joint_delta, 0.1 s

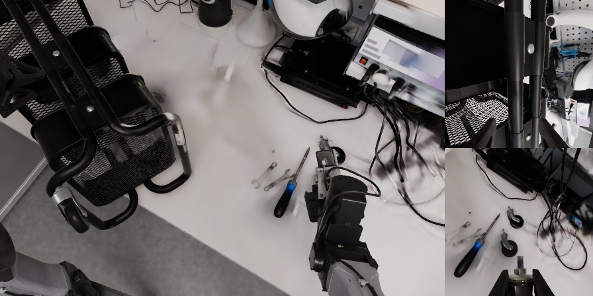R joints 10 84 35 11 10 -23, 381 -184 243, 78 -2 -63, 29 -88 39, 27. L joints 47 93 92 -67 42 -19, 324 417 409, 67 -25 -70, 57 -43 70, 47. Camera 70 -39 969, 39 13 -91, 32 -95 0

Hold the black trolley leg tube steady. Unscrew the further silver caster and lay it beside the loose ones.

R445597478622486492473 L527507530427517544501
